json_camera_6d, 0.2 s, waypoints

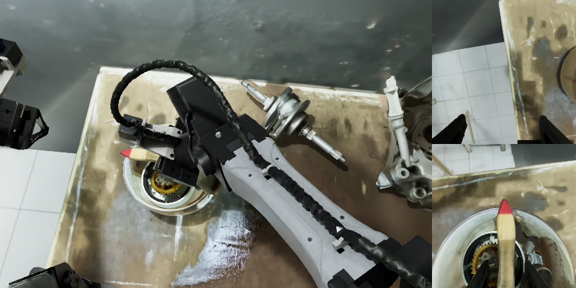R -98 25 624, -59 16 79, 24 -91 35, 40. L -322 -32 561, 8 8 99, 97 24 -9, 79. Camera 700, 0 -36 -93
{"right": {"position": [-0.098, 0.025, 0.624], "rotation": [-0.774, -0.395, -0.494, 0.237, -0.905, 0.353], "gripper": 0.040}, "left": {"position": [-0.322, -0.032, 0.561], "rotation": [0.245, -0.968, 0.059, 0.967, 0.239, -0.092], "gripper": 0.079}}

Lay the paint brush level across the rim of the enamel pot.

{"right": {"position": [-0.093, 0.022, 0.611], "rotation": [-0.778, -0.406, -0.479, 0.253, -0.901, 0.353], "gripper": 0.080}, "left": {"position": [-0.322, -0.032, 0.561], "rotation": [0.245, -0.968, 0.059, 0.967, 0.239, -0.092], "gripper": 0.080}}
